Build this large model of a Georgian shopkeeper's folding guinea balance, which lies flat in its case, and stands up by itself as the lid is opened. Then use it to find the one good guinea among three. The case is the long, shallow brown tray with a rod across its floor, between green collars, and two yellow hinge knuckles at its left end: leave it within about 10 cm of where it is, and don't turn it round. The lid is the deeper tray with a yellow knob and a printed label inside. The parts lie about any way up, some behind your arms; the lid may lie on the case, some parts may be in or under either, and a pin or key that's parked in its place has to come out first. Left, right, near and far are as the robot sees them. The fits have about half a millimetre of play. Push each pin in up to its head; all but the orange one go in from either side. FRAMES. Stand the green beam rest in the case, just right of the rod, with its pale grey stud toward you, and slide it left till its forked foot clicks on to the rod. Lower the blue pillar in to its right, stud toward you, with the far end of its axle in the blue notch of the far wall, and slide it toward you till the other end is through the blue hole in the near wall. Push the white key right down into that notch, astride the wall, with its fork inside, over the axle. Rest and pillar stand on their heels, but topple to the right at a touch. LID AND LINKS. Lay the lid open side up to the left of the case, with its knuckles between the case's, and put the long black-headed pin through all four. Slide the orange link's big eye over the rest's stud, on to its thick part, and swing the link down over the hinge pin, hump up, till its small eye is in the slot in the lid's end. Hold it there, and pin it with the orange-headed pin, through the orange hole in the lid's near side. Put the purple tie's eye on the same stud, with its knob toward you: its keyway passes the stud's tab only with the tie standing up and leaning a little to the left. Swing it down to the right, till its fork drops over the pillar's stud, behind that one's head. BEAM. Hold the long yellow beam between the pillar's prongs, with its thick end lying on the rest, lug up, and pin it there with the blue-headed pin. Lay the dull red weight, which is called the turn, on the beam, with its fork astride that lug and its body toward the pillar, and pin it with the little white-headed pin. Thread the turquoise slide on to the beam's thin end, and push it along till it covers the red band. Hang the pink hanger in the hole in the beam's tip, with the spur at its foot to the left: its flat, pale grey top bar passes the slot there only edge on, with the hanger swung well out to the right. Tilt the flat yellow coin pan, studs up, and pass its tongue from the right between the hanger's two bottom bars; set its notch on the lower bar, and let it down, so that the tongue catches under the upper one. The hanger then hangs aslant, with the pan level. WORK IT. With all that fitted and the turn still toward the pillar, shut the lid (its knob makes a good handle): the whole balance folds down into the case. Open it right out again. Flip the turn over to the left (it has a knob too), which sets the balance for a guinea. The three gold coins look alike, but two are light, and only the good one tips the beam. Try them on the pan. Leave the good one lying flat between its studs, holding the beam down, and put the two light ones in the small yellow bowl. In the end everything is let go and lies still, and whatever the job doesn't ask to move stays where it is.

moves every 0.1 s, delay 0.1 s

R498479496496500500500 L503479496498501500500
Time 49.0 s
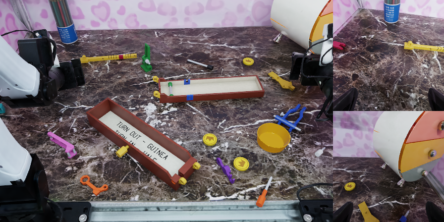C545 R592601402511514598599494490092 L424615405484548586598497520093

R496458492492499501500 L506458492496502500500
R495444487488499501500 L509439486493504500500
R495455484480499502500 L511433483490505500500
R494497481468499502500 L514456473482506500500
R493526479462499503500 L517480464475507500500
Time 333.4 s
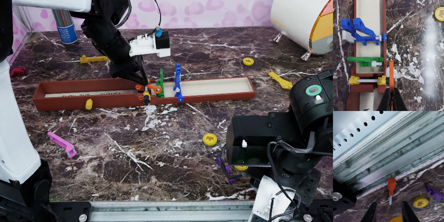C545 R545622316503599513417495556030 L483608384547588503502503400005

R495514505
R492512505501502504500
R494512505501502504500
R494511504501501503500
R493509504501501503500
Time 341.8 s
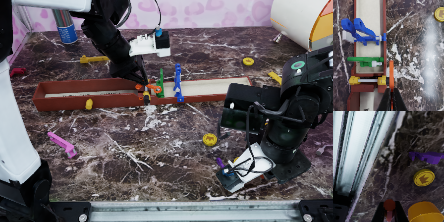C545 R547622328507599510465493594012 L483608384547588504502503400005

R490493511498528505500
R491494511499528505500
R490494511499528504500
R491494512499528504500
R490494513499528505500
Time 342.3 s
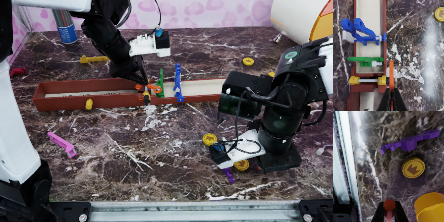C545 R547622332508599507498493600012 L483608384547588504502503400005

R491494513499528505500
R490494513499527505500
R490494513499527504500
R490494513500528504500
R490494514500528504500
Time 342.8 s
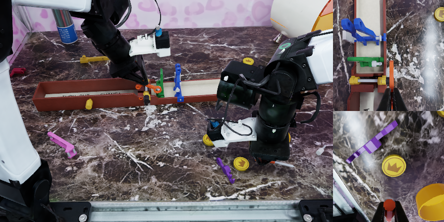C545 R547623337508600504530494595012 L483608384547588504502503400005

R491494514500528504500
R490494515500528504500
R490494515500528504500
R490494515500528504500
R491494515500528504500
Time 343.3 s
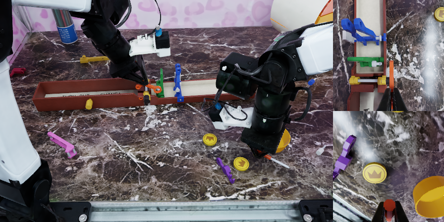C545 R547623341508600501559494581012 L483608384547588504502503400005

R491494515500528504500
R491494515500528503500
R491495516500529503500
R491495516500529503500
R491495516500529503500
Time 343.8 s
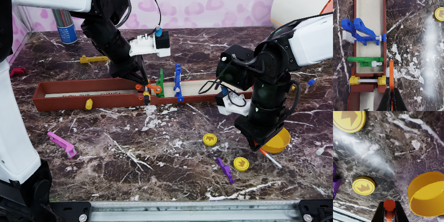C545 R547624346507600498582495558012 L483608384547588504502503400005

R491494516500528503500
R491494516500528503500
R492495517500528502500
R492495516500529502500
R492495517500529502500
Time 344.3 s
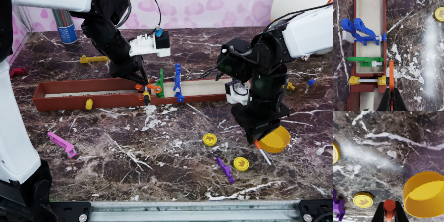C545 R547625350506600496596496529012 L483608384547588504502503400005

R492495517500529502500
R493495517500529502500
R493495517500529502500
R493495517499528502500
R492495517499528502500
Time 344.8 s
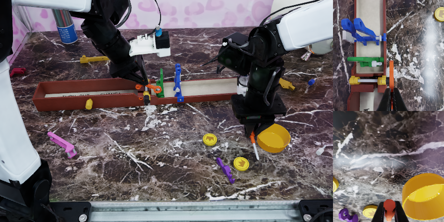C545 R546625355503600493600497496012 L483608384547588504502503400005

R493496517499528501500
R493496516499529501500
R494496516499529501500
R494496517499529501500
R494495517500529500500
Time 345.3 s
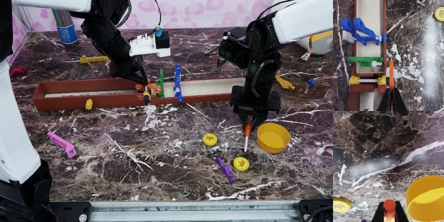C545 R546626360500600491593496465012 L483608384547588504502503400005

R494496517499529500500
R494496517499529500500
R495496517499529500500
R495496517499529500500
R495496516499529500500
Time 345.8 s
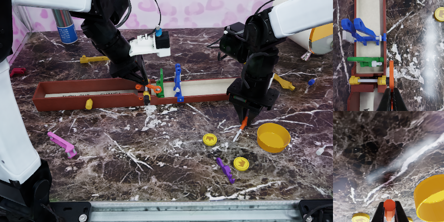C545 R545627365498599490577495437012 L483608384547588504502503400005

R495496516498529500500
R496496516498527500500
R496496515498525500500
R496496512498522500500
R496496510498521500500
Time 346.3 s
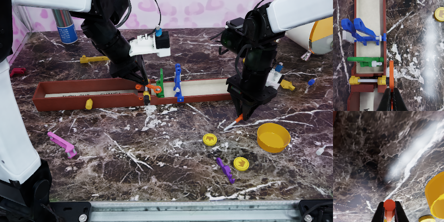C545 R545627370495599489555494417012 L483608384547588504502503400005

R496496510498521500500
R497496511498520500500
R497496509498515499500
R497496506499510499500
R497496503499506499500
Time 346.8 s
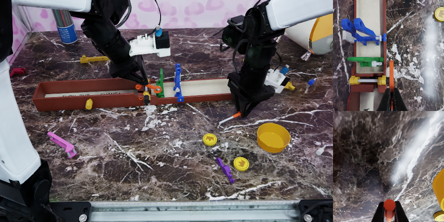C545 R544628372493599489539492408011 L483608384547588504502503400005

R497496502499504500500
R498495502499503500500
R498495502
R498496501
R499498500
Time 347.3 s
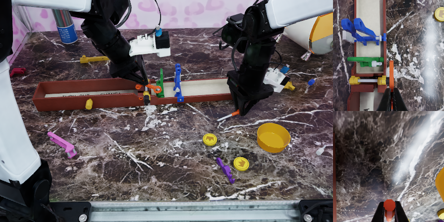C545 R543626374493599490536493407012 L483608384547588504502503400005

R501500498
R501500498
hold
hold
hold
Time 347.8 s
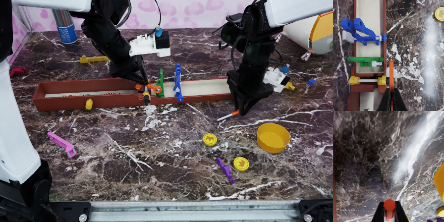C545 R544626373493599488536491407011 L483608384547588504502503400005

R499504500
R498507500
R498510500
R498513500
R499512500
R499513498
R499513498
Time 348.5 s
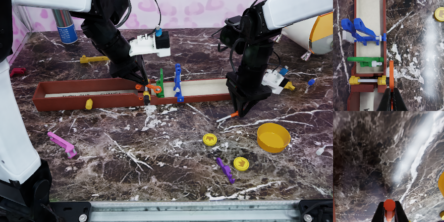C545 R543629373493599488535491407011 L483608384547588504502503400005

R500512498
R500509498
R499507498
R500506498501499500514
R500506498500499500513
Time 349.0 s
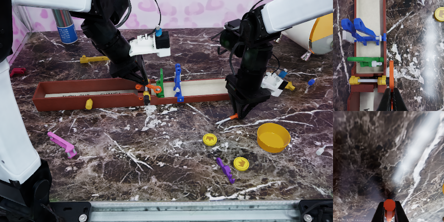C545 R543630374493599488535491407015 L483608384547588504502503400005

R500506497500499500509
R500504498
R499502499
hold
hold
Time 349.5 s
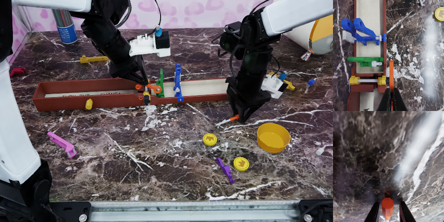C545 R543632373493599488535491407024 L483608384547588504502503400005

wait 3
R502495501
R503489502
R503484503
R503478503
R502470504501497501500
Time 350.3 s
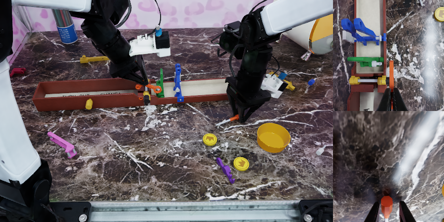C545 R543630373494599487536490407024 L483608384547588504502503400005

R503464503501494501500
R503468503502487503500
R504475502502482504500
R505483500501478505500
R504487501501476506500
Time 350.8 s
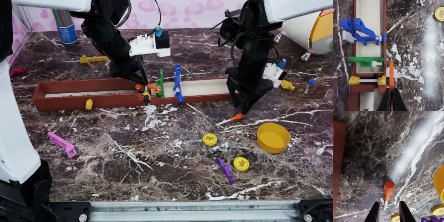C545 R544625373493599486549491413024 L483608384547588504502503400005

R502487502502475507500
R501487504503474507500
R501487504504474507500
R501488505504474507500
R501488505504474508500
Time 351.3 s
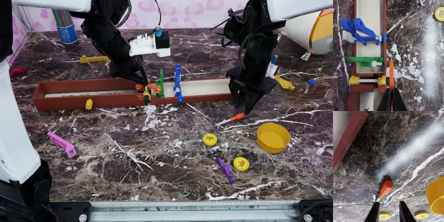C545 R544624373491598484573495432024 L483608384547588504502503400005

R501488505504474508500
R501488505504473508500
R501488504504473508500
R500488505504473508500
R500489505505473509500
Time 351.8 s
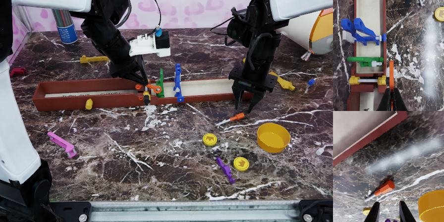C545 R545624373489598483590503457024 L483608384547588504502503400005

R500489505505473509500
R500490505505473509500
R500490505505473509500
R500490504505474509500
R500491504505474509500
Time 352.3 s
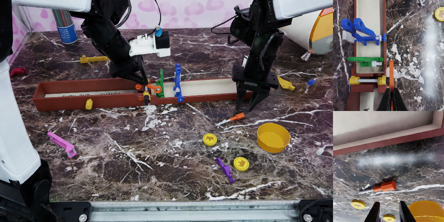C545 R546624374486597482598512487024 L483608384547588504502503400005

R500491504505474509500
R500491504505473510500
R500491504505473510500
R499491503505473510500
R499492503505474510500
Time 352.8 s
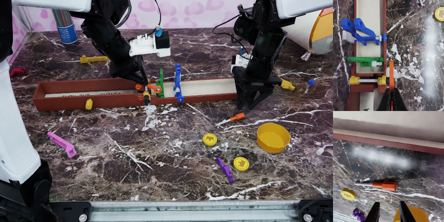C545 R546623374483597481596520518024 L483608384547588504502503400005

R499492503505474510500
R499492503506474510500
R499492503506474510500
R499493503506474510500
R499493503506474511500
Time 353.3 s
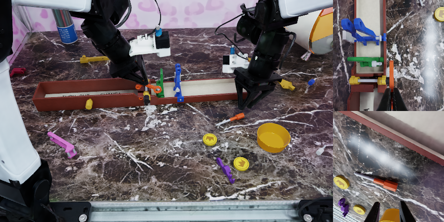C545 R546623375480596481584527548024 L483608384547588504502503400005

R499493503506474511500
R499493503506474511500
R499493502506474511500
R499494502506474511500
R499494501506474511500
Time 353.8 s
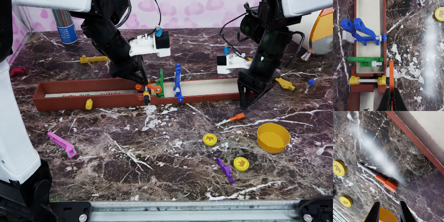C545 R547623376477595481563530572024 L483608384547588504502503400005

R498494501506474511500
R498494501506474511500
R498495501506475512500
R499495501506475512500
R499495500506475512500
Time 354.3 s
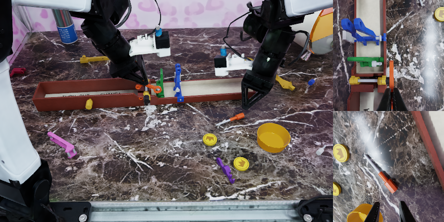C545 R547622376473594481535528589024 L483608384547588504502503400005

R498496500506475511500
R498496499507475511500
R498496499507475512500
R499496499507475512500
R499496499507475512500
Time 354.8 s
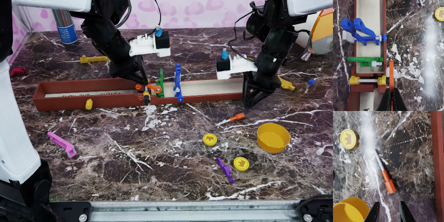C545 R547622377470593481504522598024 L483608384547588504502503400005

R499497499507475512500
R499497498507475512500
R499497498507476512500
R499498498507476512500
R498498497505483510500
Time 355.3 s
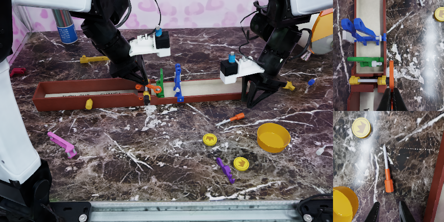C545 R547622377466592480474511596024 L483608384547588504502503400005

R498498497502489507500
R498498498501494505500
R498497499500497504500
R498497499499499504500
R498497499499500504500
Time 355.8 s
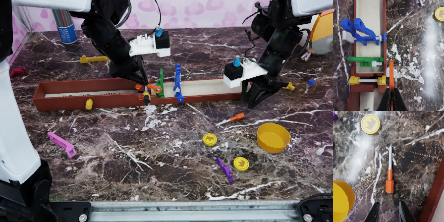C545 R546622377465591480464507593024 L483608384547588504502503400005

R498497499499500503500
R499498499
R499499498
R500499499
hold
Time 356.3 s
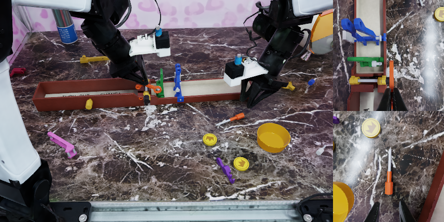C545 R546621377462590479464506593024 L483608384547588504502503400005

hold
hold
R500507498
R499515497499501499500
R499520497
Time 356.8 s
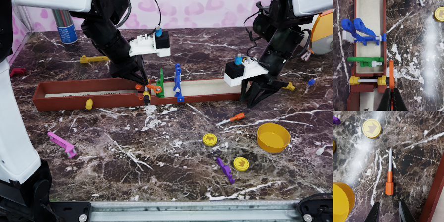C545 R546622376462590478464507593024 L483608384547588504502503400005

R498522499501502499500
R498516503502502500500
R496512504503502500500
R494511505503502500500
R495510503
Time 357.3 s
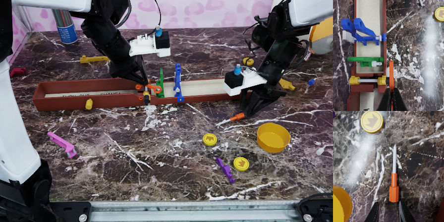C545 R546628375462590478465508593024 L483608384547588504502503400005

R494510501
R494510501
R494509501
R494508501
R494508501
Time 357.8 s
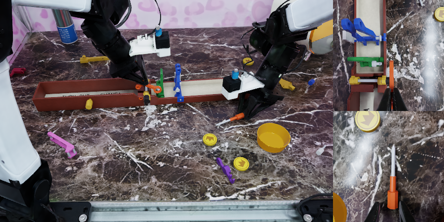C545 R545630375462590479465507593024 L483608384547588504502503400005

R495506500
R496505500
R497504500
R497503501
R497503500
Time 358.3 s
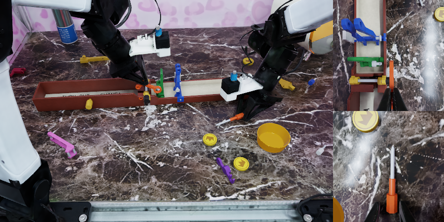C545 R545631375462590479465507594024 L483608384547588504502503400005

R497502501
R498502501
hold
hold
hold
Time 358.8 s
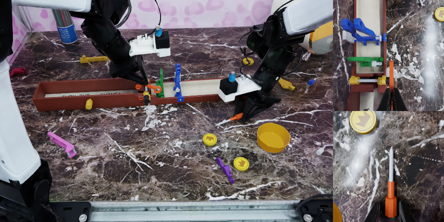C545 R544632375462590480466507594024 L483608384547588504502503400005

R500501500500500500495
R500501501500500500495
R500501500500500500490
R501500499499500500490
R501500498499500499492
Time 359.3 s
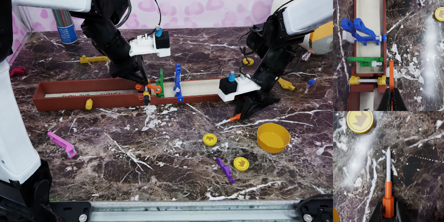C545 R544632376461590481466505594012 L483608384547588504502503400005

R502500497499500499494
R502500497499500499495
R502500497499500499495
R502500497499500499505
R502500497
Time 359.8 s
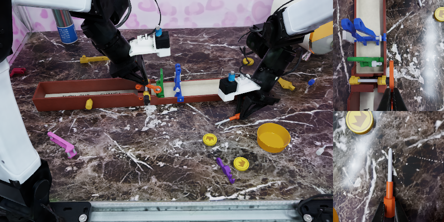C545 R544632376461590481466505594011 L483608384547588504502503400005

R502500497
R501500498
R501500498
hold
R501500499500500500514
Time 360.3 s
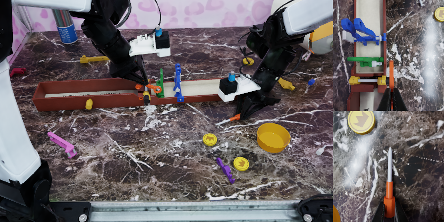C545 R544632375462590480466506594011 L483608384547588504502503400005

R501500499500500500508
hold
R499501504
R500501503
R500501503
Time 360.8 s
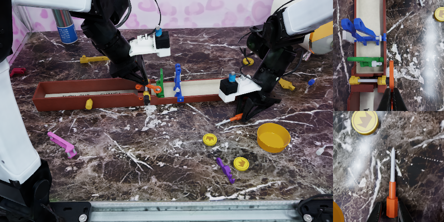C545 R544632374462590479466508594020 L483608384547588504502503400005

R500501503
R499501503
R499502502
R499503502
R499503502
R499503502
R499503502
R499503502501500500495
R499503502501500500495
R499503502500500500491
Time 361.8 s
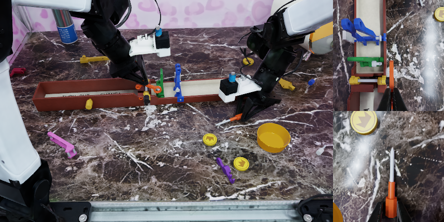C545 R544632375461590480466506594015 L483608384547588504502503400005

R499503500500500499492
R500503499499499499494
R500503499499499499494
R500503499499499499495
R500502499499499499505
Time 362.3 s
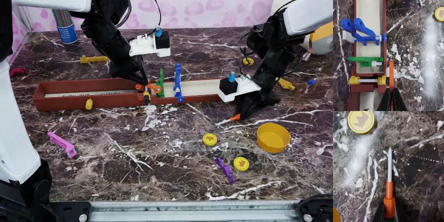C545 R544632375461590481466506594011 L483608384547588504502503400005

R500502499
R500502499
R500502499
R500502499
R500502499
R500502499
R500502499
R500502499
R500502499
R500502499
R500502499
R500502499
R500502499
R502489500 L501513499
R503475501499500499500 L501525498
R502460501498503499500 L500524499
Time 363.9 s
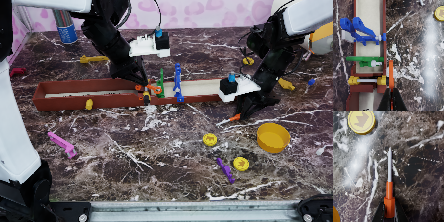C545 R544632374463590479466508594012 L483610383547588503502502400005

R499447504498506501500 L502515503
R498452506500506502500 L503506507
R493461502498510503500 L502506505
R489473498495515504500 L502506503
R484477498492520505500 L501506502
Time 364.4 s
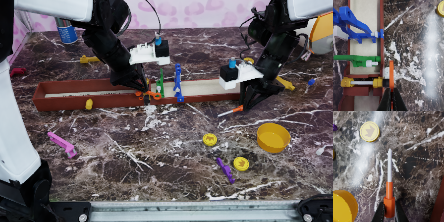C545 R545623374464590477474514596012 L483613383548588504502503400005

R480477499492523506500 L501506501
R478477499491524507500 L501504500
R478478500491525507500 L500502500
R477477503492525507500
R477476504493526508500
